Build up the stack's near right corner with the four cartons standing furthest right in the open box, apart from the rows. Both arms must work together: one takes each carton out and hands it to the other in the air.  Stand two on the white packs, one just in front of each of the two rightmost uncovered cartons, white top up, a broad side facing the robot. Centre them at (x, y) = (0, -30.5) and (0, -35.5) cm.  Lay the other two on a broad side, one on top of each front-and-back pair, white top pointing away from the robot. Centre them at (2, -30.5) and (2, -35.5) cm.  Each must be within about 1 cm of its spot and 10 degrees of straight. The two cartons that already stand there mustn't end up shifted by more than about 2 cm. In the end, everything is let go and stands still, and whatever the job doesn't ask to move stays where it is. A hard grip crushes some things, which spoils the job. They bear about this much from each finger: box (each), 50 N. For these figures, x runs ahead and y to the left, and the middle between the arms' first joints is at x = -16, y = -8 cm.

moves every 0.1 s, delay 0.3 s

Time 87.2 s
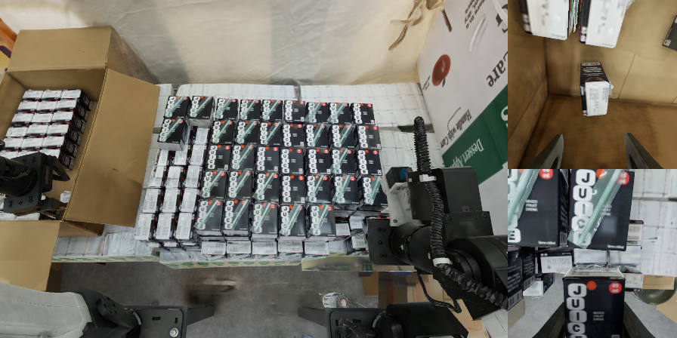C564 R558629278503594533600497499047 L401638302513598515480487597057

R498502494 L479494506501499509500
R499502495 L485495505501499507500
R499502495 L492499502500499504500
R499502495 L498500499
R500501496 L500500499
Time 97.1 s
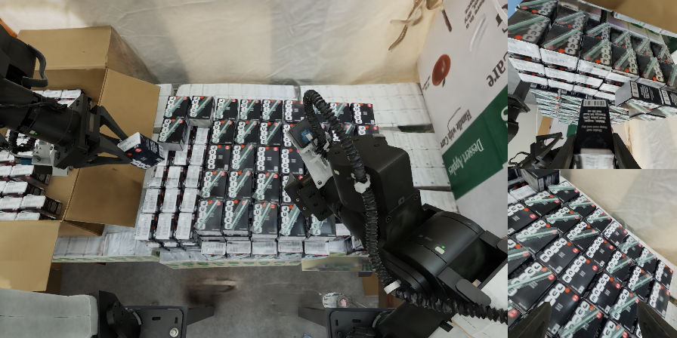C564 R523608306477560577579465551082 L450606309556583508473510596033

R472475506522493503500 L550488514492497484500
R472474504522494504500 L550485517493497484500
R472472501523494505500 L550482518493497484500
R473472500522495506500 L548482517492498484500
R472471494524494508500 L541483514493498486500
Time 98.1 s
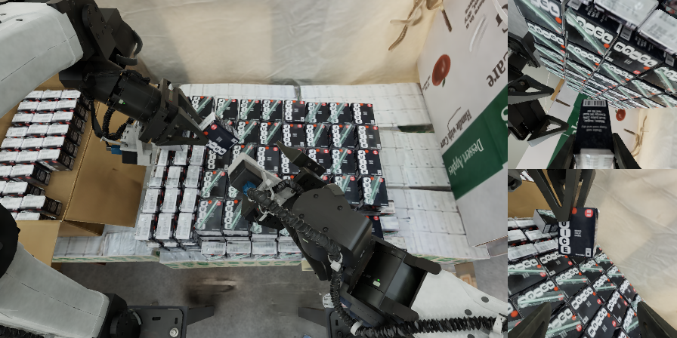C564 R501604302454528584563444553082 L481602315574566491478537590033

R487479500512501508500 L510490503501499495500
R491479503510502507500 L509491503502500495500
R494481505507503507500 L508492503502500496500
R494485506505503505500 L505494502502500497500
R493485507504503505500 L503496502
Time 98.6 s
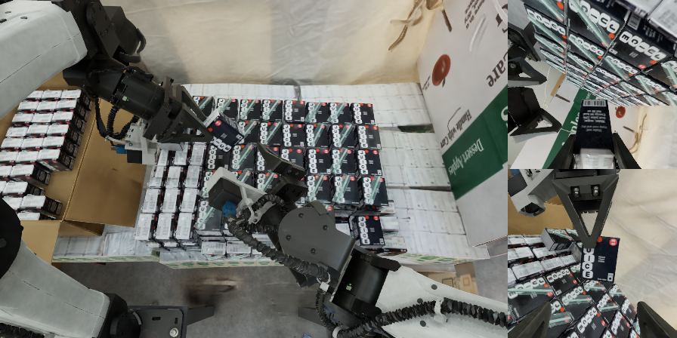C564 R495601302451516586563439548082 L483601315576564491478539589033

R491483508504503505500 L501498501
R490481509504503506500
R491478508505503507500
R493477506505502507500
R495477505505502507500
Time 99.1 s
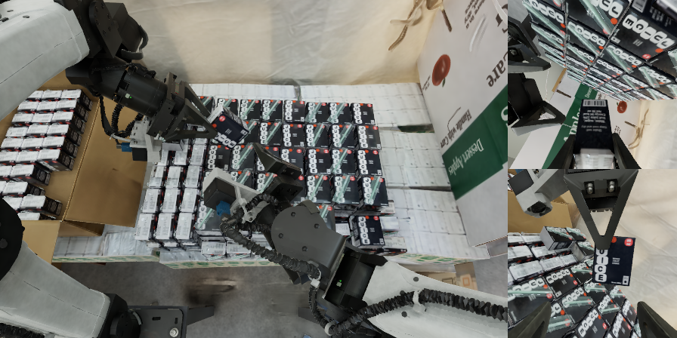C564 R494604304452518586562438548082 L484599316578562492479538590033

R495477505505502507500
R495477505505502507500
R495477504505502507500
R496481504504502507500
R498488502503502504500
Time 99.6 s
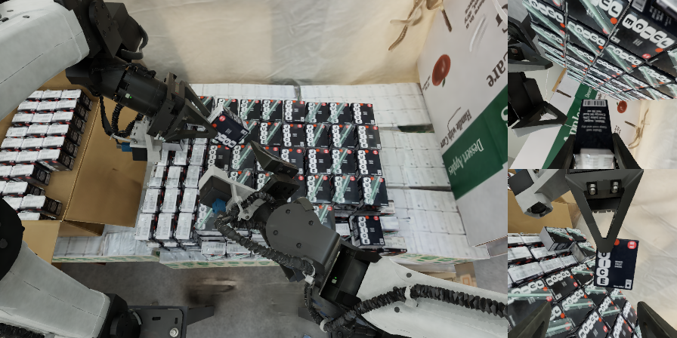C564 R493603304452517586562437547082 L484599316578562492479538590033

R499496500
hold
hold
hold
hold
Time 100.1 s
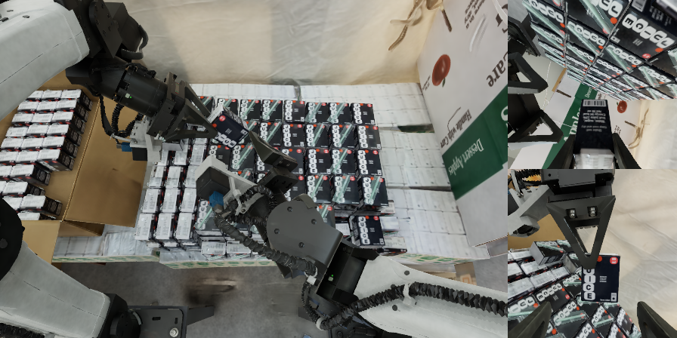C564 R492598305454511588567439543082 L484599316578562492479538590033

hold
R498502506
R497503513499501499500
R496503519498502499500
R496500520499502499500
R496500518
R496503514499501499500
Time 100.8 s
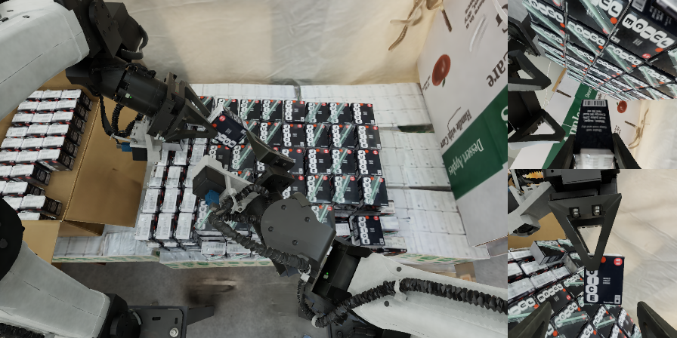C564 R491599308455512589567439542082 L484599316578562492479538590033

R497504512
R498501509
R499500509
R497499509499499500500
R496501510
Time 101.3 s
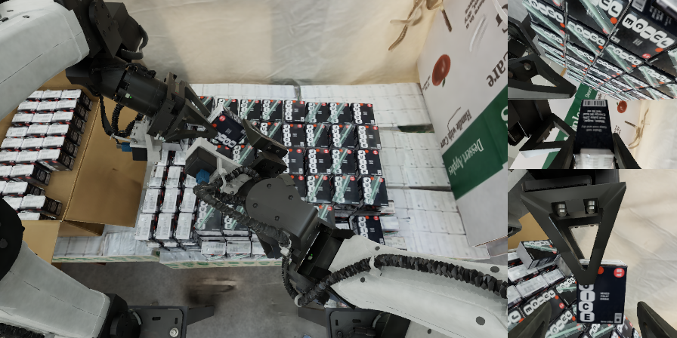C564 R490600313459514590567438540082 L484599316578562492479538590033

R496501509499500500500
R498504506
R500505504
R501503502
R501502502
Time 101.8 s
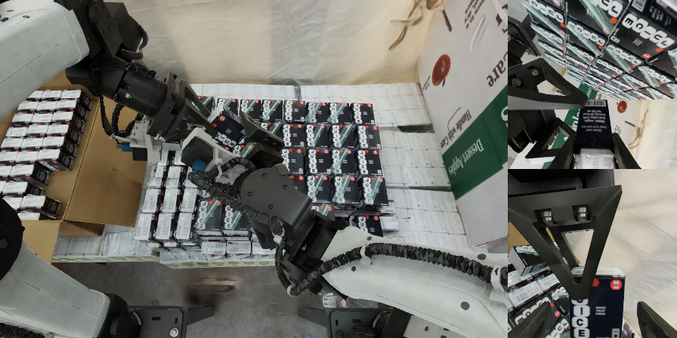C564 R488599316460513590568438540082 L484599316578562492479538590033

R501502502
R501502502
R501502502
R500502501
R499502500
R499502500
R500502500
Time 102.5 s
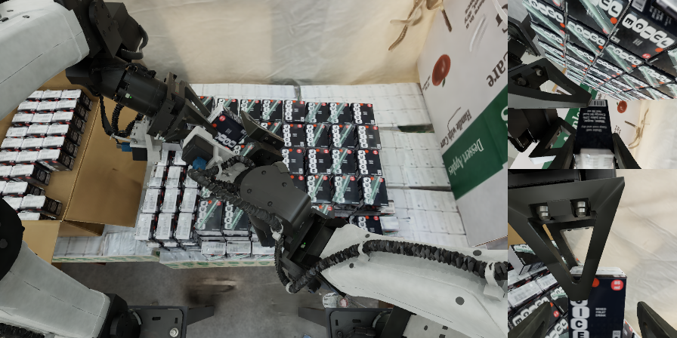C564 R489599317460514591568438539082 L484599316578562492479538590033

hold
hold
hold
hold
hold
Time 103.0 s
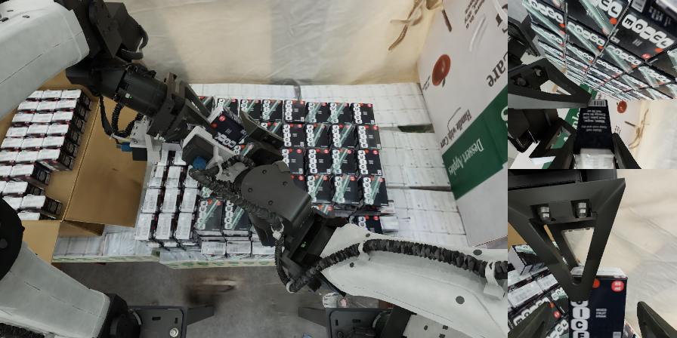C564 R488600317459514590568438540082 L484599316578562492479538590033

R500501500499500499495
R500501500500500499495
R500500500500500500491
R500499500500500500491
R500499500500500500491
R500499500500500500491
R500499500500500501491
R500499500500500501491
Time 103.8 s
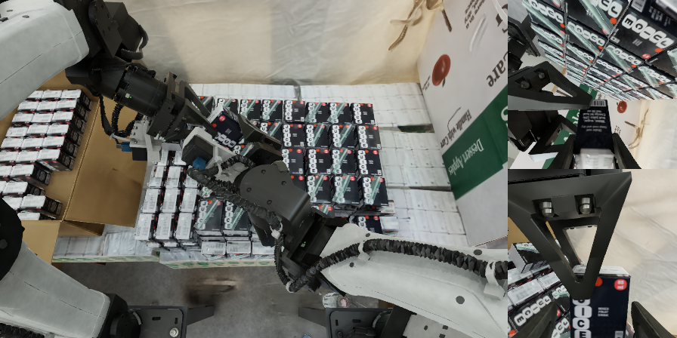C564 R488600316459515590567438541068 L484599316578562492479538590033

R500499500500500501491
R500499500500500501491
R500499500500500501491
R499499499500499501491
R499499499500499501491 L501498499
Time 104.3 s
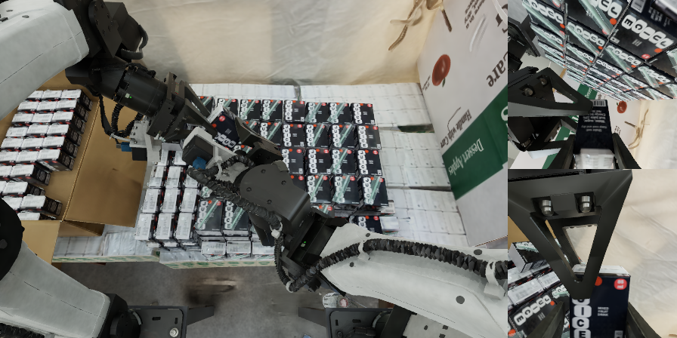C564 R489600317459515590567438540051 L484600316578562492478538590033

R499499499500499500495 L501498499
R499499499500499500495 L501498499
R499499499500499500495 L501498500499500499525
R499499499500499500505 L501498500499500499525
L501499499499500499516
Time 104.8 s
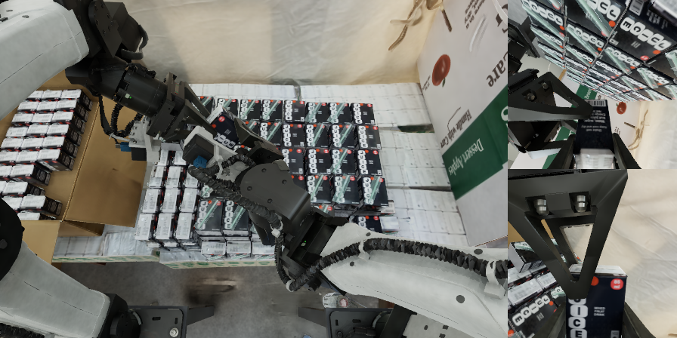C564 R489600317460515590567438540048 L484600316577563492478538590033

R501497500 L500502498
R501496500 L500503498
R501496500 L499503498
R506494502 L494503497
R511491505 L489503496
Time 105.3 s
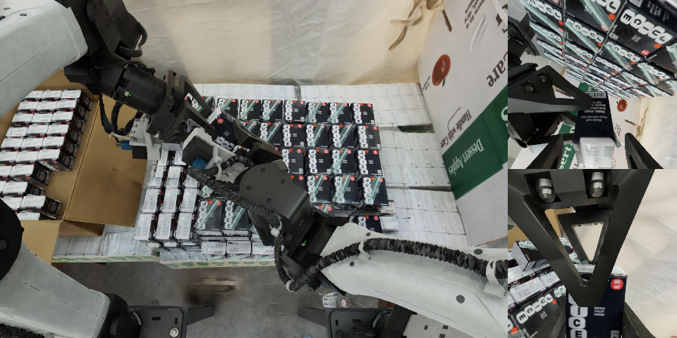C564 R488601316458516589566438542048 L484598317578562493479537590057

R524490511499503500500 L480503495501500501500
R535490516496505498500 L473504495503500501500
R531494513495504497500 L473504495503499502500
R531502512492504495500 L476504494505500504500
R531507511489505494500 L478504492506502506500
R537506514486507494500 L476505492507502507500
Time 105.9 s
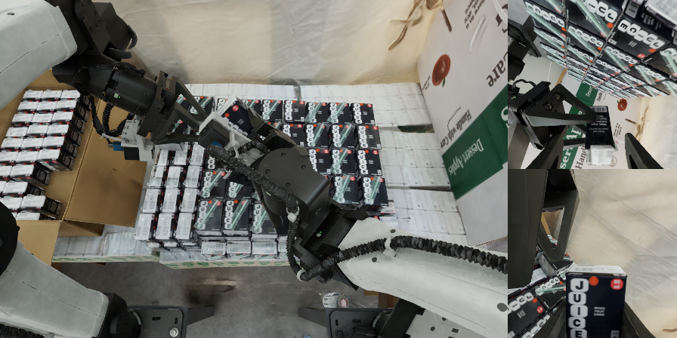C564 R498597322464517592569439538048 L479598316579561495479535591057

R526502510490505496500 L479508494504501507500
R527503506489505497500 L478509494505501508500
R531507503487505497500 L478510494506502510500
R540507504486507497500 L475509494508502511500
R545505503485509498500 L472507495509501512500
